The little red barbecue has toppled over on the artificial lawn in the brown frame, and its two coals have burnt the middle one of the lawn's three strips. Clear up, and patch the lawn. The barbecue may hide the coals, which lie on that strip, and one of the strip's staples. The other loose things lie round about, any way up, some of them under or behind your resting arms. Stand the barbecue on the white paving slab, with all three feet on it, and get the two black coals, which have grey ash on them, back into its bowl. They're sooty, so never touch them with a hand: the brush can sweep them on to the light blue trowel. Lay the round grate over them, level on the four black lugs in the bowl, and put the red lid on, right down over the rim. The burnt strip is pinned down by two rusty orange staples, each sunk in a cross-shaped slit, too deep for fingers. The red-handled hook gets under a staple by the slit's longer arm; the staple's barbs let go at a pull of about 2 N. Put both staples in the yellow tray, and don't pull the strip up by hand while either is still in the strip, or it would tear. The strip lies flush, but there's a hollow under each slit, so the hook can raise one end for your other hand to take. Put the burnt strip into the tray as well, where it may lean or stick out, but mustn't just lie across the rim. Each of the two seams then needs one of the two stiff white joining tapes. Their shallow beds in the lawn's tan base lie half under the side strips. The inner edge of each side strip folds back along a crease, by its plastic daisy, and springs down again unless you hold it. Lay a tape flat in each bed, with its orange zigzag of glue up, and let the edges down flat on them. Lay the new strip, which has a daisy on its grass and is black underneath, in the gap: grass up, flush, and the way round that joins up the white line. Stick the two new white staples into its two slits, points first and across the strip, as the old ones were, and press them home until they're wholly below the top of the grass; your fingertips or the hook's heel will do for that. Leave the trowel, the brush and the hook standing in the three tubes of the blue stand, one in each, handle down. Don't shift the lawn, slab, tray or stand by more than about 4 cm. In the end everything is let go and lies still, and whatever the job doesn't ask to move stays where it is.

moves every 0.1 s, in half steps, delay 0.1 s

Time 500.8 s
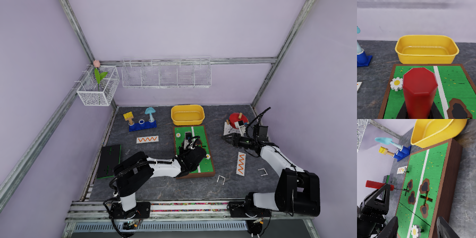C550 R562681360420538546553581525042 L511685362494525597600500506020

L494530499
L494530499494504499490
L496530498493504500490
L498530497493504500490
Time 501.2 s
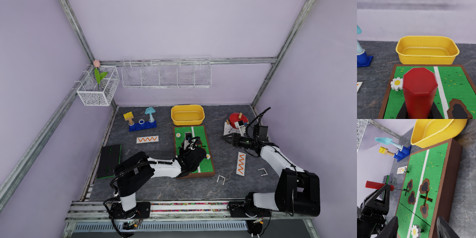C550 R562681360420538546553581525042 L511685362493524597600500507020

L498530497493504500490
L497530499493504500490
L497530499493504500490
L496530498493504500490
L496530498493504500490
L496530498493504500490
L497530499493504500490
L496530498493504500490
L496530498493504500490
L498530497493504500490
L498530497493504500490
L496530498493504500490
L497530499493504500490
L497530499493504500490
L496530498493504500490
L496530498493504500490
L498530497493504500490
L498530497493504500490
L496530498493504500490
L497530499493504500490
L497530499493504500490
L496530498493504500490
L497530499493504500490
L497530499493504500490
L498530497493504500490
L498526497493504500490
L496522498493504500490
L495516496493504500490
L495510496493504500490
L495508496493504500490
L493506497493504500490
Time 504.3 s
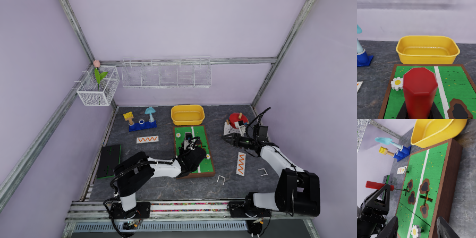C550 R562681360420538546553581525042 L511685362493524597600500507020

L493504497494504499490
L494506495494504499490
L495510496494504499490
L495514496494504499490
L493518497494504499490
L493522497494504499490
L493526497494504499490
L495530496494504499490
L495530496494504499490
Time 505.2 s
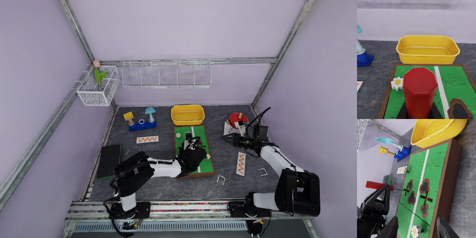C550 R562681360420538546553581525042 L511685362493524597600500507020

L493530497493504500490
L493528497494504502490
L493530497494504502490
L495530496494504502490
L493530497494504502490
L493530497494504502490
L494530499494504502490
L495530496494504502490
L496528498494504502490
L495528496494504502490
L494530499494504502490
L494530499494504502490
L494522499494504502490
L496516498494504502490
L496508498494504502490
L496498498494504502490
L496490498494504502490
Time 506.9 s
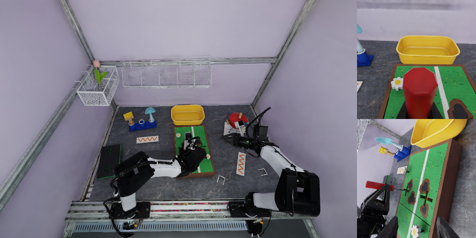C550 R562681360420538546553581525042 L511685362493524597600500507020

L496482498494504499490
L497472499497504495490
L498464501499504491490
L497470502500502490490
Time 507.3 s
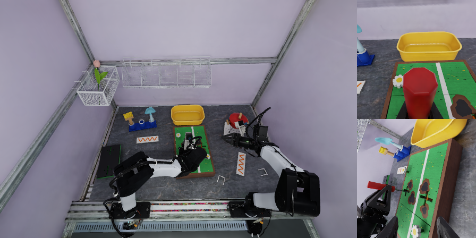C550 R562681360420538546553581525042 L510685361493527596600504506020

L496478501500502490490
L496482501500502490490
L496482501500502490490
L496482501502502492490
L496482501502502492490
L496482501502502492490
L496482501500502490490
L496482501500502490490
L496482501502502492490
L496482501502502492490
L496482501502502492490
L496482501502502492490
L496482501502502492490
L496482501502502492490
L496482501502502492490
L496482501502502492490
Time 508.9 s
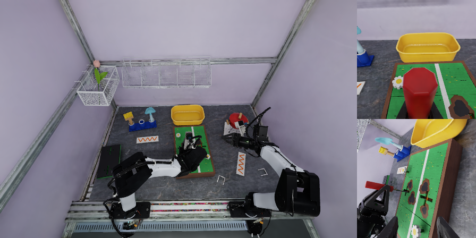C550 R562681360420538546553581525042 L511684361494527596600504505020

L496484501502500492490
L494492502
L494502502
L494506502
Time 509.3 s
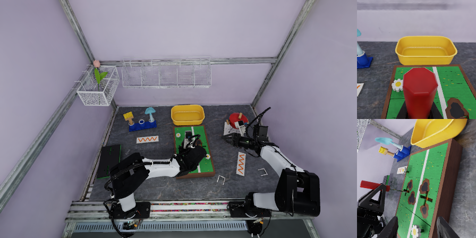C550 R562681360420538546553581525042 L511681361495526596600501505020

L494506502
L494506502
L496506501
hold
hold
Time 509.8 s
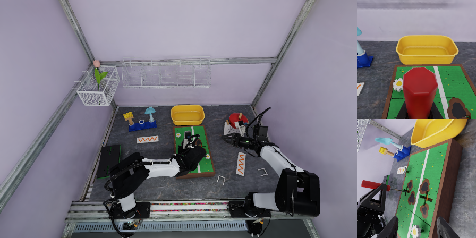C550 R562681360420538546553581525042 L510682361495527596600501505020

hold
hold
L499500503
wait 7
L501506502
L501508502499500503490
L501512502
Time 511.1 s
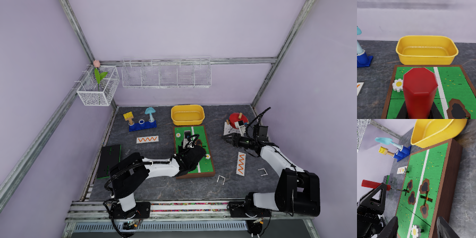C550 R562681360420538546553581525042 L510682361495526596600499505020

L501518502496502505490
L501522502497502507490
L500526500496500508490
L502530499497500507490
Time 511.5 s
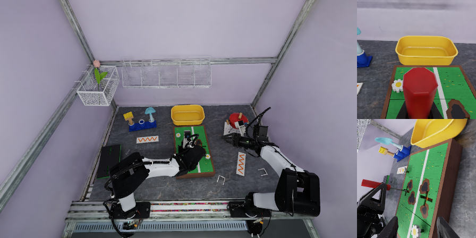C550 R562681360420538546553581525042 L510682362495526596600499505020

L503534501497500507490
L503538501497500507490
L503540501497500507490
L502536499497500507490
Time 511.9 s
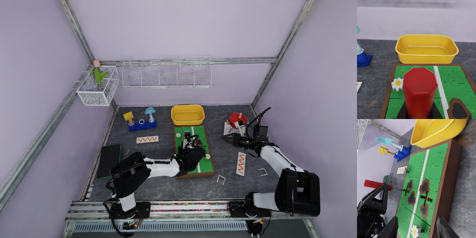C550 R562681360420538546553581525042 L510684362495526596600499505020

L503532498497500507490
L503528498497500507490
L503526501497500507490
L502524499497500507490
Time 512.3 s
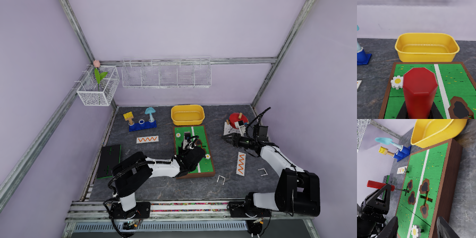C550 R562681360420538546553581525042 L510686362495527596600499505020

L502522499497500507490
L502522499497500507490
L502522499497500507490
L502522499497500507490
L502522499497500507490
L502522499497500507490
L502520499
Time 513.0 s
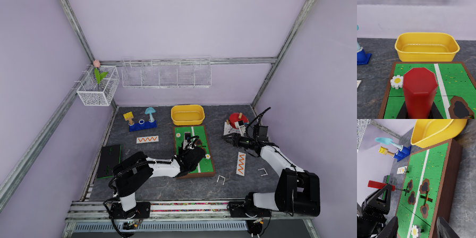C550 R562681360420538546553581525042 L510686362495527596600500505020

L502512499
L501504497
hold
hold
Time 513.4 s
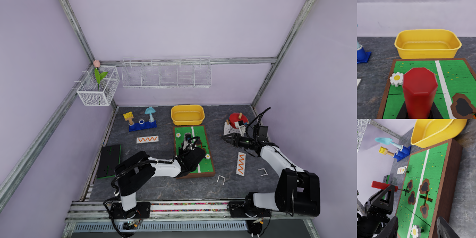C550 R562681360420538546553581525042 L510689362495528596600502505020

L496500498
L493500497
L489498498502502499490
L487494499
L486490500
L485482503
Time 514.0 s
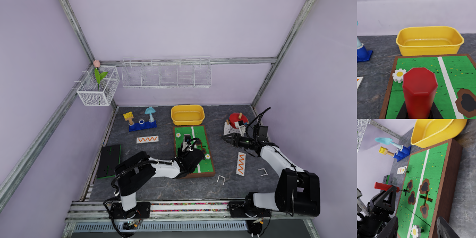C550 R562681360420538546553581525042 L509691361494528596600504505020

L487476502503500493490
L487476502503500493490
L488480501501500497490
L489484498498500501490
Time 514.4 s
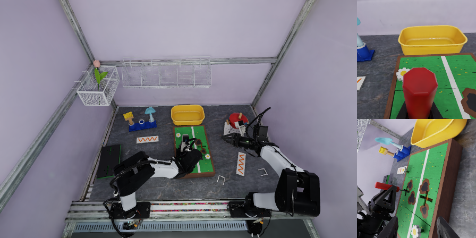C550 R562681360420538546553581525042 L507692361494528596600504505020

L492476498
L492468498
L493458500
L493450500
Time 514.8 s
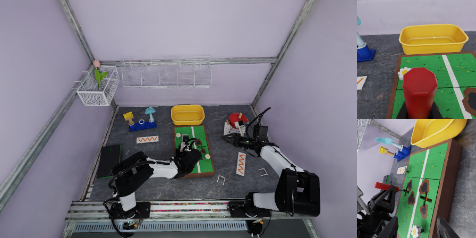C550 R562681360420538546553581525042 L506691361494529595600505504020

L493444500
L493438500
L493436500
L493428500504496499490
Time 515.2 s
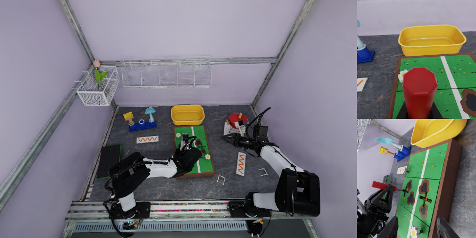C550 R562681360420538546553581525042 L506689361496531595600505503020

L490420500506494498490
L489420498509494499490
L484428494506494505490
L479434490503496512490
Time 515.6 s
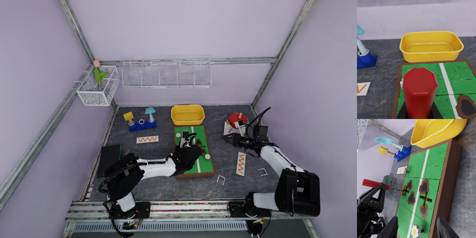C550 R562681360420538546553581525042 L506682361496530595600505503020

L486418493503496515490
L489400495504498517490
L503374515511498509490
L515358533514498500490
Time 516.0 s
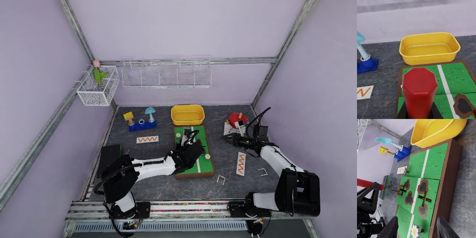C550 R562681360420538546553581525042 L508675361496531595600510501020

L513392559512496497490
L500432578507492500490
L494480574500492507490
L501504577495494511490
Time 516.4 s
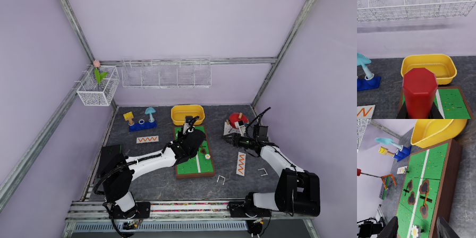C550 R562681360420538546553581525042 L509660370493525597600507505020

L508498579497496507490
L509486571499498503490
L504484574499496503490
L505486579499496503490
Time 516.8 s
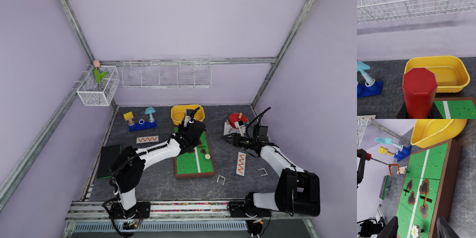C550 R562681360420538546553581525042 L509663382487527596599513510020

L508486572
L503492575496496505490
L502494578495496506490
L507492570496496505490
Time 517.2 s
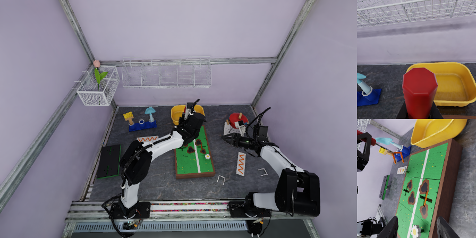C550 R562681360420538546553581525042 L509663394483527595598514513020

L502498574495496506490
L500504575492496510490
L502502567493498507490
L501492569499496503490
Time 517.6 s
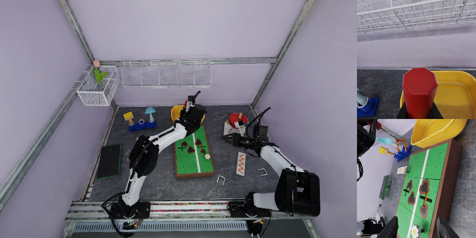C550 R562681360420538546553581525042 L510663407479528594597517517020

L504480570505496497490
L511468577510496493490
L511474577517496486490
L510484575520496484490
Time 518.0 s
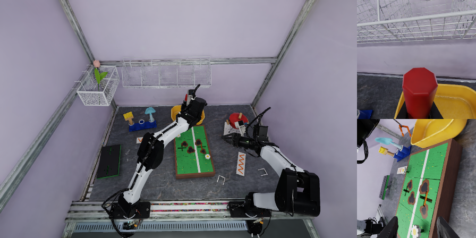C550 R562681360420538546553581525042 L511661419476525594597515520020

L506524552514498488490
L507550532509500492490
L503538512505502497490
L506540505503502498490
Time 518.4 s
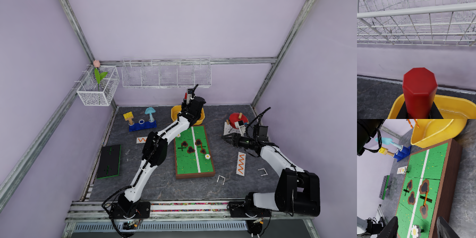C550 R562681360420538546553581525042 L511667426475522594597511523020

L506538505
L505544504501502497490
L503536505
L503532505499502498490
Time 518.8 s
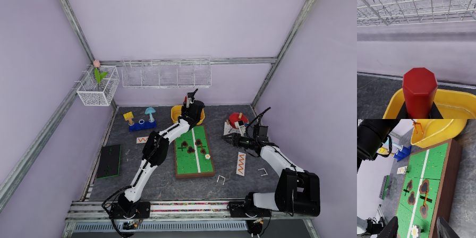C550 R562681360420538546553581525042 L511674426475523594597512523020

L503526505
L503526505502502499490
L503526505500502500490
L503526505
